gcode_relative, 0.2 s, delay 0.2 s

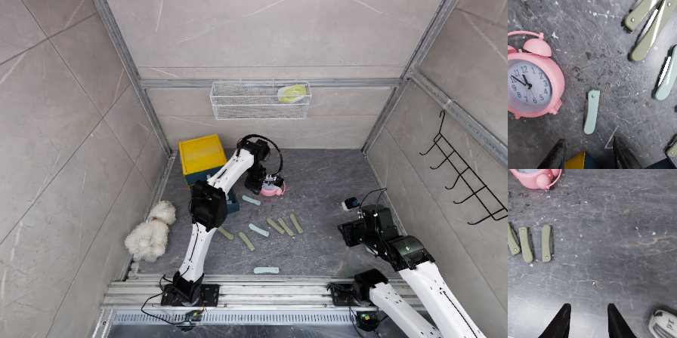R 189 -252 168, 62 17 -77, 26 -96 0, 34. L 389 58 125, -1 -14 -99, -95 30 -3, 41. Camera -135 70 875, 65 1 -76, 0 -100 -1

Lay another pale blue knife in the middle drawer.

T1 G91 G1 X0.0 Y0.0 Z0.0 A0.0 B0.0 C0.0 S33.0
T2 G91 G1 X0.2 Y3.7 Z-4.9 A0.1 B0.6 C-0.1 S42.1
